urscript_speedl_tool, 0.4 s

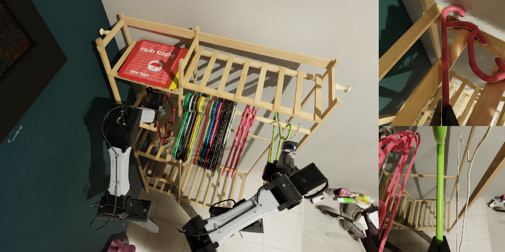R 319 696 265, 20 67 72, 96 0 -28, 4. L -181 910 661, -21 70 69, 96 1 27, 7. Camera 921, 1 86 51, 100 -1 0

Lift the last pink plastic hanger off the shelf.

speedl(in_tool([0.032, 0.005, 0.052, 0.00, -0.04, 0.01]), a=5) # right
rq_move(255) # right
speedl(in_tool([0.034, -0.020, -0.071, 0.00, -0.01, 0.00]), a=5) # left
rq_move(255) # left
